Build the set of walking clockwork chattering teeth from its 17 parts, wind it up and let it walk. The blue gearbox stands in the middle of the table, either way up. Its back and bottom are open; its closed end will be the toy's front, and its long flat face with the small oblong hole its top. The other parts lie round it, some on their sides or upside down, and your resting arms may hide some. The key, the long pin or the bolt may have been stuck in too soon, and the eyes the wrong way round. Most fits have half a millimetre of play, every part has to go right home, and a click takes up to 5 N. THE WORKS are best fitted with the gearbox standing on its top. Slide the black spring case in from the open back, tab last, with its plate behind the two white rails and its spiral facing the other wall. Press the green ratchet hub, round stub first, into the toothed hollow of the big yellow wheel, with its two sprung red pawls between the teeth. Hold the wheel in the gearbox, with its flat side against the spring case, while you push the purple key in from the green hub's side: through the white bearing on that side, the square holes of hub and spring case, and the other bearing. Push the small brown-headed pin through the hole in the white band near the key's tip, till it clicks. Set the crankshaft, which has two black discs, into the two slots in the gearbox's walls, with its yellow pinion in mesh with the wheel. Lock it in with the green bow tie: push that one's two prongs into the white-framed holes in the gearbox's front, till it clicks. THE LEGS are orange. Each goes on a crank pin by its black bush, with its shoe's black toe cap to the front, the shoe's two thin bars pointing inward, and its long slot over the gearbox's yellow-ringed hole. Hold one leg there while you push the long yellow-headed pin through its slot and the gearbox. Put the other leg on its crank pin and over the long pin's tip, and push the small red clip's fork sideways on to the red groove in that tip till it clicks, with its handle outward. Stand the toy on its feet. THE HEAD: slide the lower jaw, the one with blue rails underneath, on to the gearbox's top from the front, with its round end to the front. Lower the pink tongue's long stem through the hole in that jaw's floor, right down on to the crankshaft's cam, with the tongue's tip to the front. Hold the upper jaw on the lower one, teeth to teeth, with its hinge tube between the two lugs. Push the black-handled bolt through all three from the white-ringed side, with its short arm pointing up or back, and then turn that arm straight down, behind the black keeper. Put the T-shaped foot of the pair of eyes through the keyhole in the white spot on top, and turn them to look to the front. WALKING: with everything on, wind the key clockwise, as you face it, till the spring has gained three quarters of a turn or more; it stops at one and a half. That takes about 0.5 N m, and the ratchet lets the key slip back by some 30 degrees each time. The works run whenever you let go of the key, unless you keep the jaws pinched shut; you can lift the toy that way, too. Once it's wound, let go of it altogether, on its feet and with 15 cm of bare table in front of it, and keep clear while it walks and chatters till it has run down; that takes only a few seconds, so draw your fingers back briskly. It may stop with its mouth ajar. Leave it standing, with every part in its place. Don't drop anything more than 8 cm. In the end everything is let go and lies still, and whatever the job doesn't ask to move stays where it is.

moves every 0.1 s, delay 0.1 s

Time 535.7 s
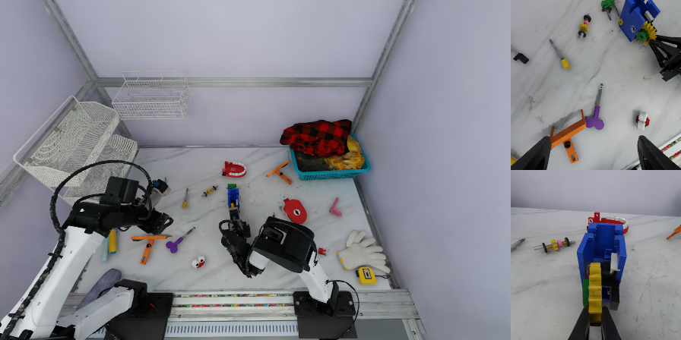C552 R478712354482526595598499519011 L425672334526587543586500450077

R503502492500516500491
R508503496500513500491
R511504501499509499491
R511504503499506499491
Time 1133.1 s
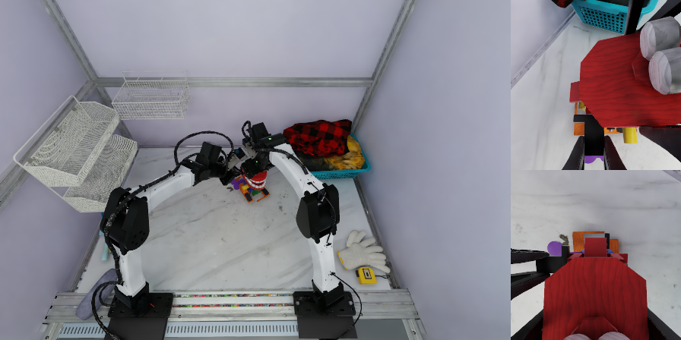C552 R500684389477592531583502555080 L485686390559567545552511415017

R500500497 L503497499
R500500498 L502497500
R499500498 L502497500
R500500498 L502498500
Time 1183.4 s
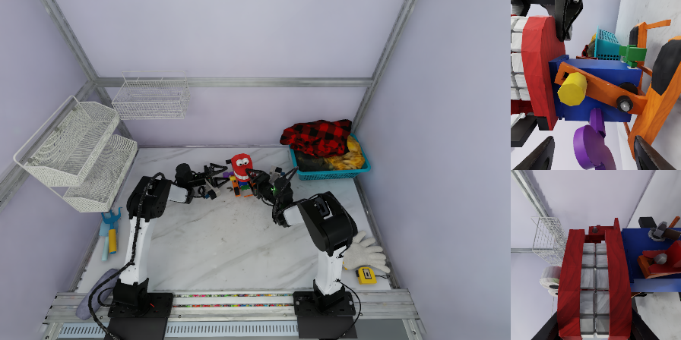C552 R492684386430504571503600497053 L472703401597497523507599485071

R500487500505500503490 L501500499428504483500
R500487500505500503490 L501500499428504483500
R500487500505500503490 L500499499428504482500
R500487500506500503490 L501499499428504482500
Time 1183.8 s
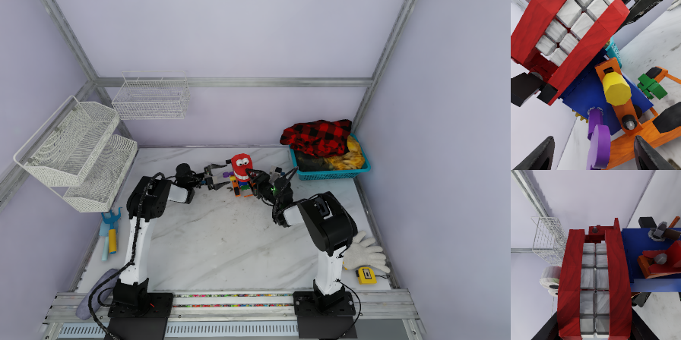C552 R492684386430504571503600497053 L472703400597497523519564426071

R500487500506500503490 L501499499429504482500
R500486500506500503490 L501499499430504482500
R500487500506500503490 L500499499430504483500
R500487500506500503490 L500499499430504483500
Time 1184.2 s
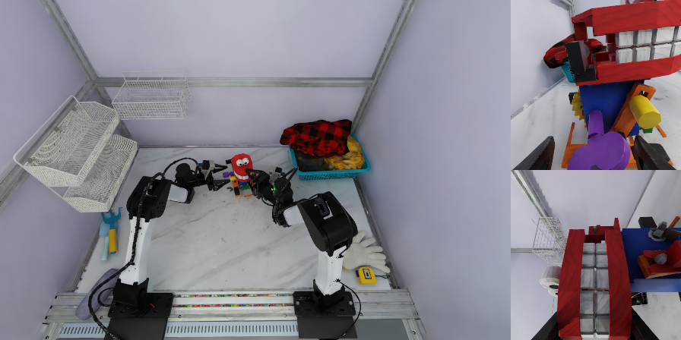C552 R492684386430504571503600497053 L472702401597497523523498403071

R500487500506500503490 L500500499431504483500
R500487500506500502490 L501499498431504483500
R500486500506500502490 L501499498431504483500
R501487500506500502490 L501499499431504483500
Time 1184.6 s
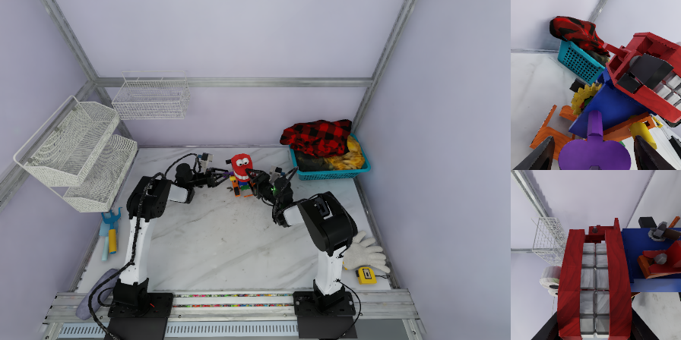C552 R492684386430504571503600497053 L472702401597497523516433427071

R501486500506500502490 L500499499431504483500
R501486500506501502490 L500499499431504483500
R501486500506501502490 L500499499431504482500
R501486500506500502490 L501499498450503487500
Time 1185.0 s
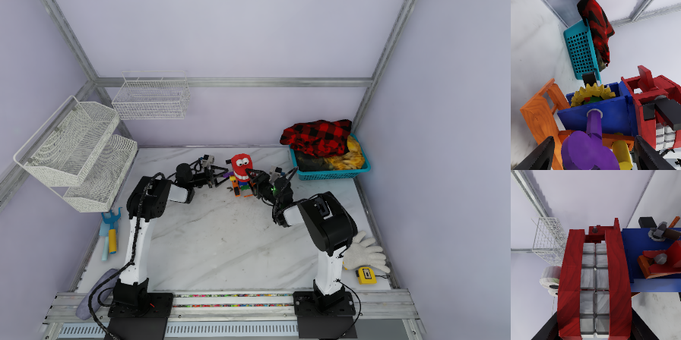C552 R492684386430504571503600497053 L472703401597498523501401487071

R501486500506500502490 L501499498470502492500
R500487500506500502490 L500499498487502496500
R500487500506500502490 L500499498495501498500
R500487500506500502490
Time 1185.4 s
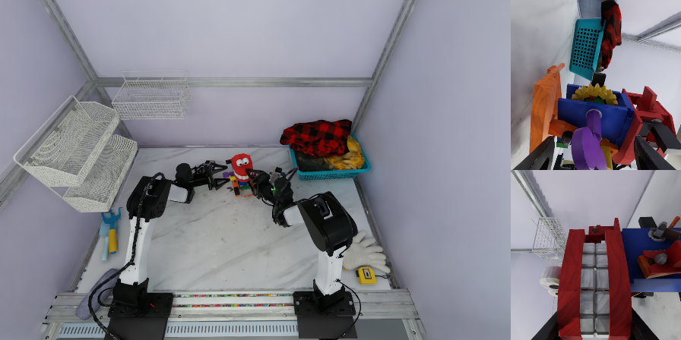C552 R492684386430504571503600497053 L472703401597498524492403521071

R500487500506500503490 L501499498
R500487500506500503490
R500487500505500503490 L500499498503501500500
R500487500505500503490 L500500498503501500500
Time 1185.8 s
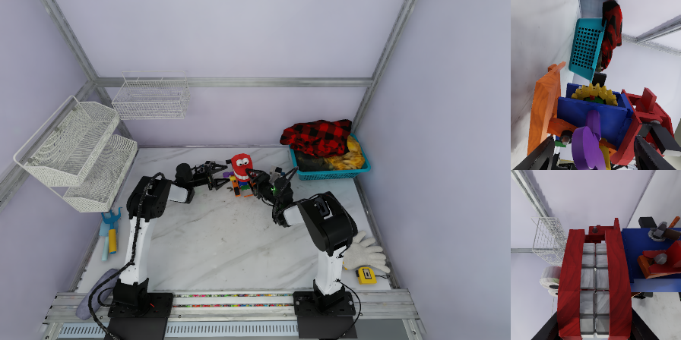C552 R492684386430504571503600497053 L472702401597497524492403523071

R500487500506500503490
R500487500506500503490
R500487500506500503490 L500502499
R500487500506500503490 L500503499
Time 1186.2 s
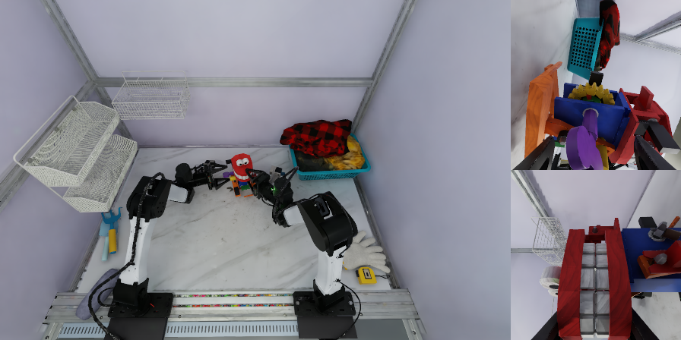C552 R492684386430504571503600497053 L472702401597497524491403521071

R500487500506500503490 L500503499
R500486500506500503490 L500503500500501501460
R500486500506500503490 L500503500500500500460
R500486500506500503490 L500503500500500500460
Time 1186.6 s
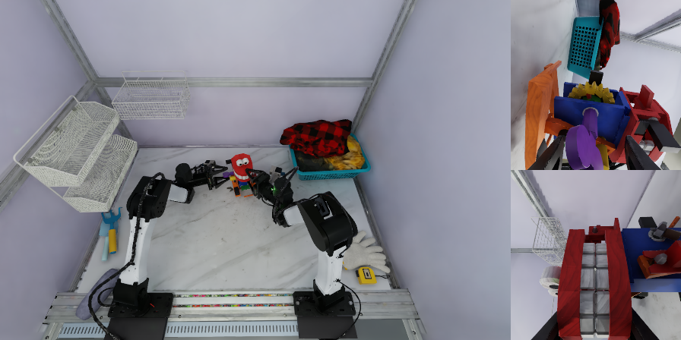C552 R492684386430504571503600497053 L472702401597497523492403521044

R500486500506500503490 L500502500499500500467
R500488500505500502490 L500503501499500500476
R500490500504500503490 L500503500501500501491
R500490500504500503490 L500503500501500501493
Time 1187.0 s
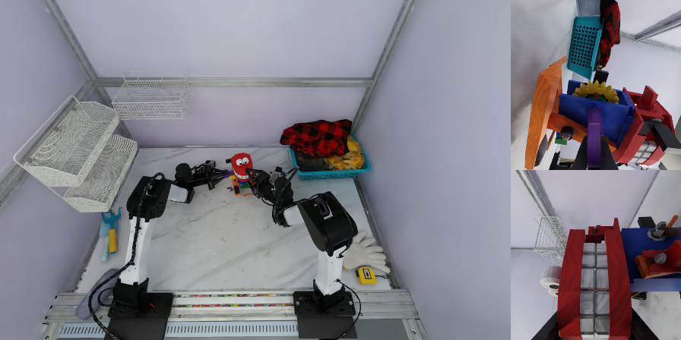C552 R492683386430503571503600499053 L472701401597496523491403522008

R500490500504500503490 L500503500501500501493
R500490500504500503490 L500503500500500501493
R500490500504500503490 L500502500
R500490500504500502490 L500502500
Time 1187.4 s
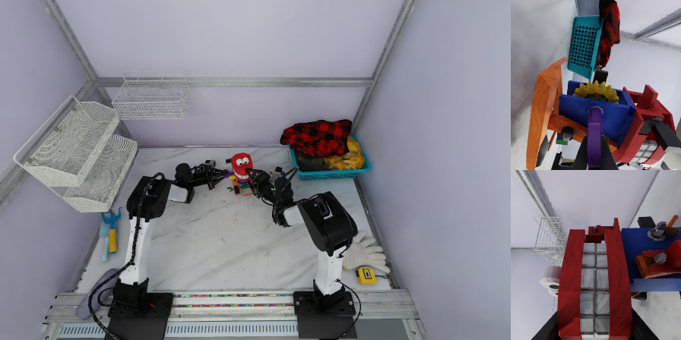C552 R492683386430503571503600499053 L472702401597497523492402520008

R500489499504500502490 L500502500
R500489499504500502490
R500488500505500502490
R500488500505500502490
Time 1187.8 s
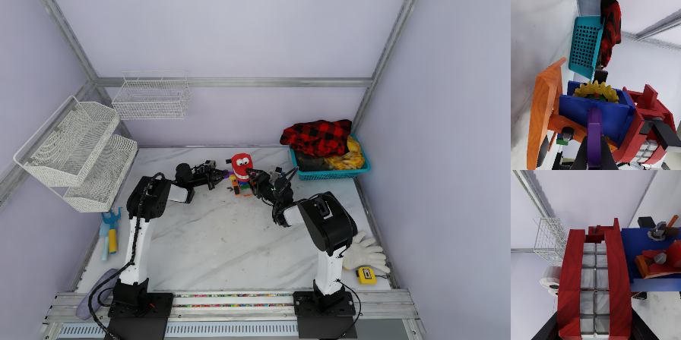C552 R492684386430503571502600498053 L472702401597497522492402521008

R500488500505500502490
R500488500505500502490
R500488500505500502490 L500500501520499504493
R500487500506500502490 L500500500540498509493
R500488500506500502490 L500499500557497513493
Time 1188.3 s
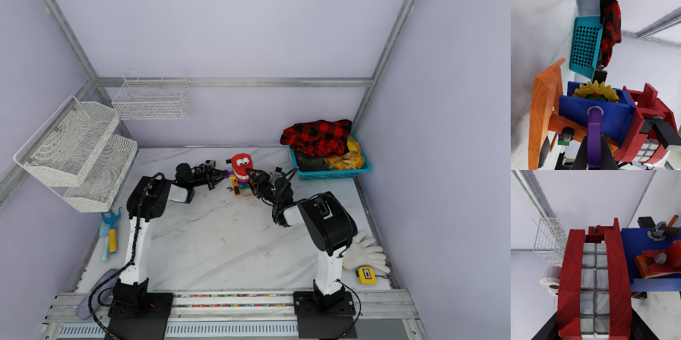C552 R492684386430504571502600497053 L472702401597497522494401514008

R501488500505500502490 L500499500567497515493
R501487500505500502490 L500499500572497516493
R500487500505500502490 L500499500575497517493
R500488500505500502490 L500499500577497518493
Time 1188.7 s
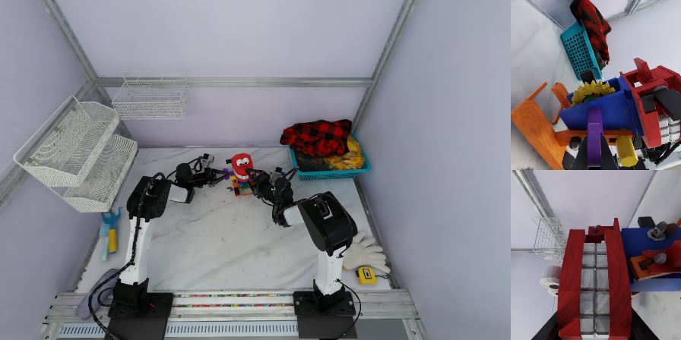C552 R492684386430504571503600498053 L472702401597498523507409459008

R500488499505500502490 L500498500578497518493
R500488499505500502490 L500498500579497518493
R500488499505500502490 L500498499578497518493
R500488500505500502490 L500498499578497518493
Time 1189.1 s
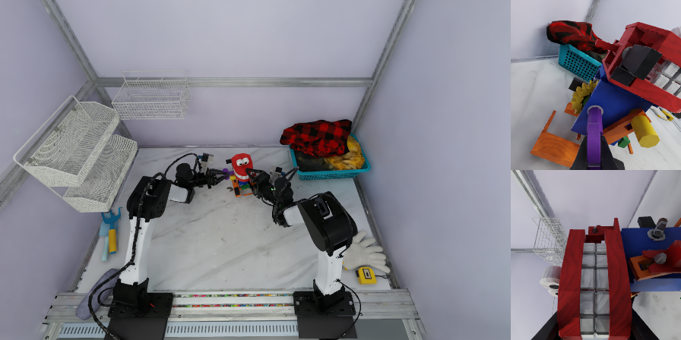C552 R492684386430504571503600498053 L472703401597498523520459411008

R500488500505500502490 L500498499578498518493
R500488500505500502490 L500497499578498518493
R500488500505500502490 L500498498578498518493
R500488500505500502490 L500497498558499513493
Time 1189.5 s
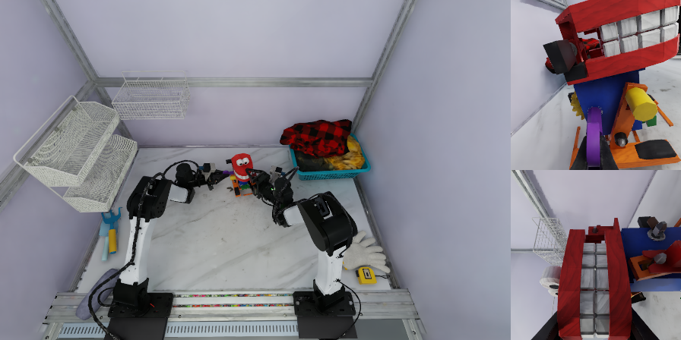C552 R492684386430504571503600498053 L472703401597498524523529407008

R500488500505500502490 L500497498538500508493
R500488500505500503490 L501497498521501504493
R500487500505500502490 L501498497512501502493
R500487500505500502490 L501498497507501501493
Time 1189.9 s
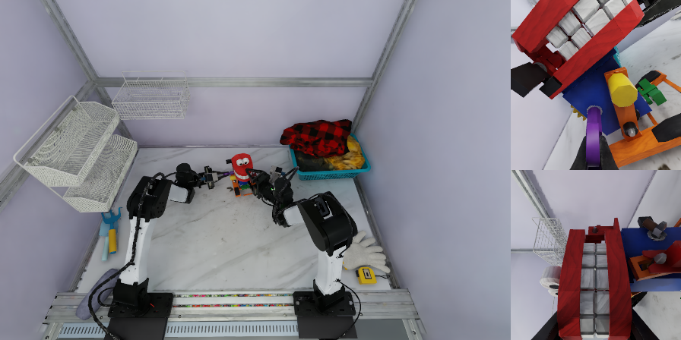C552 R492684386430504571503600498053 L472703401597498524520563425008

R500488500505500502490 L500497498505501500493
R500488500505500502490 L500498498503501500493
R500488500505500502490 L500498498
R500488500505500502490 L501498497
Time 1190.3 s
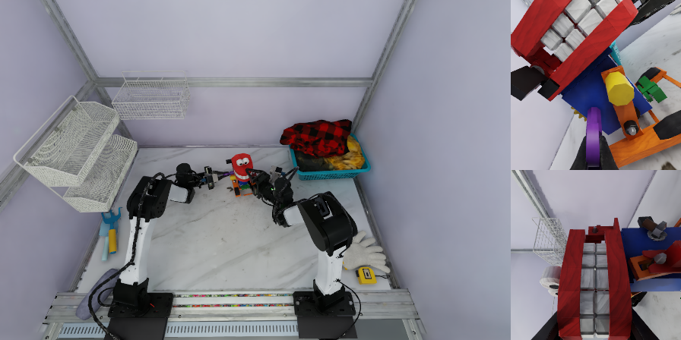C552 R492684386430504571503600498053 L472703401597498524519566427008

R500488500505500502490 L500498498
R500488500505500502490 L500498498
R500488500505500502490 L500498498
R501488500505501503490 L501498498
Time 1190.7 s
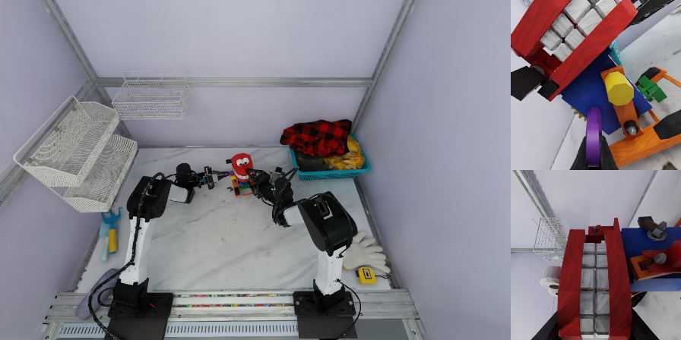C552 R492684386430503571503600498053 L472703401597497524520567428008

R501489500504501503490 L501499498
R501489500504501503490 L500499498
R501489500504500502490
R501490500504500502490
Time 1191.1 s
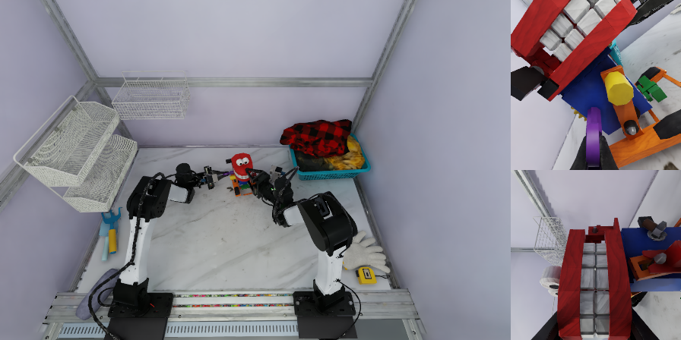C552 R492683386430503571503600499053 L472702401597497524520567429008

R501490500504500502490 L501500498
R500490499504500502490 L501500498
R500490499504500502490
R500490499504500502490
R501490500504500502490
R501490500504500502490
R500490500504500502490
R500490500504500502490
R500490499504500502490 L500501499492501498537
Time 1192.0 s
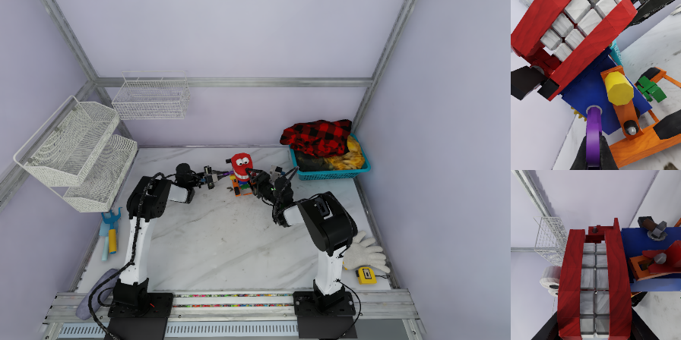C552 R492683386430503571503600499053 L472702401597497524520567428008

R500490500504500502490 L500501499484501496537
R500490500504500502490 L500501501476500495526
R500491500504500501490 L498503507470497494500
R500491500505500501490 L490504507472496495500
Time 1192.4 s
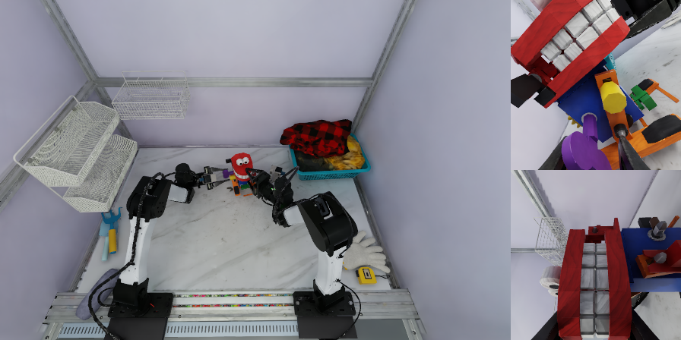C552 R492683386430503571502600498053 L472701398598496518517561422043

R500491500505501501490 L483503504476496496500
R500491500505501501490 L476502502479495498500
R501491501505501501490 L471499502481495499500
R502491501505501501490 L469486506485494503500
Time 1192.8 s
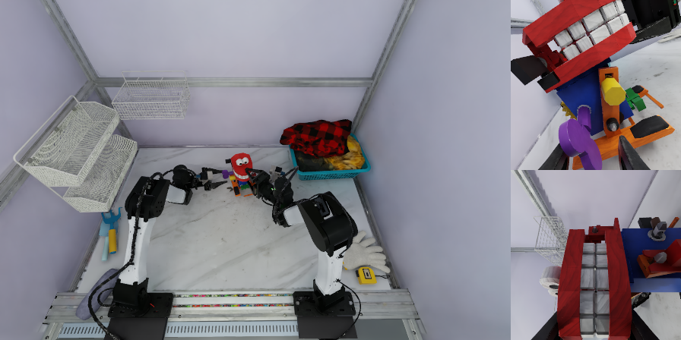C552 R492683386429503571502600498053 L469703396598497517517545412043

R502491501505501501490 L470476509487494507500
R501495500504500501490 L471471511489493512500
R501499499503500502490 L473475511489492514500
R500499499503499502490 L479491509488493513500
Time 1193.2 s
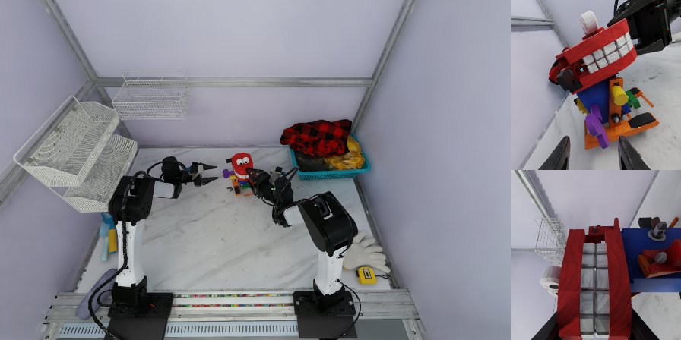C552 R492683386430503572502600498053 L460693396598503517515542411043

R500502499503499502490 L481501509487493513500
R500505498503499502490 L483507507486493513500
R500506498502499502490 L483505505487493512500
R500508498 L485500505490493511500
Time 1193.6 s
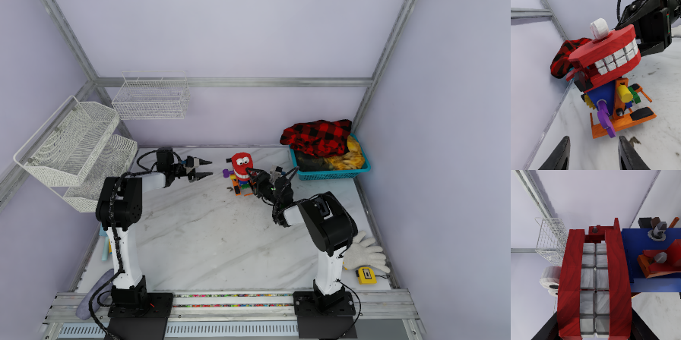C552 R492682386430502572502600499053 L455689398598512518512540409043

R501514498 L488500505492493509500
R501518498 L491503505493493508500
R501520498 L493505505493493507500
R501522498498499501490 L493503506494493506500
